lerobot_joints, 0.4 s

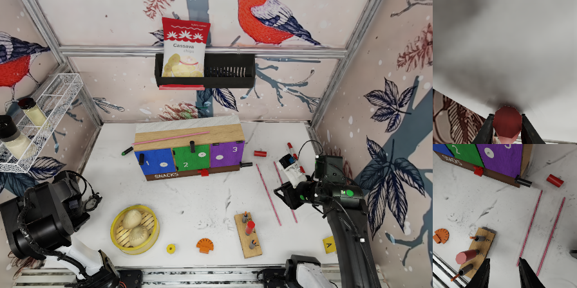R joints -7 54 60 -66 -27 -30, 224 -255 232, 49 40 -77, 53 -84 -10, 30. L joints 32 95 47 -40 -21 63, 183 494 19, -20 33 -92, -53 -83 -18, 27. Camera -116 -31 883, 63 -2 -77, -1 -100 2
{"right_j1.pos": -6.7, "right_j2.pos": 53.6, "right_j3.pos": 60.3, "right_j4.pos": -65.8, "right_j5.pos": -27.2, "right_j6.pos": -29.5, "right_grip.pos": 34, "left_j1.pos": 32.2, "left_j2.pos": 95.3, "left_j3.pos": 46.8, "left_j4.pos": -40.3, "left_j5.pos": -21.3, "left_j6.pos": 63.4, "left_grip.pos": 30}

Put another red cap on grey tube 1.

{"right_j1.pos": -6.7, "right_j2.pos": 53.6, "right_j3.pos": 60.3, "right_j4.pos": -65.8, "right_j5.pos": -27.2, "right_j6.pos": -29.5, "right_grip.pos": 34, "left_j1.pos": 30.9, "left_j2.pos": 87.3, "left_j3.pos": 51.0, "left_j4.pos": -51.0, "left_j5.pos": -20.9, "left_j6.pos": 60.9, "left_grip.pos": 0}
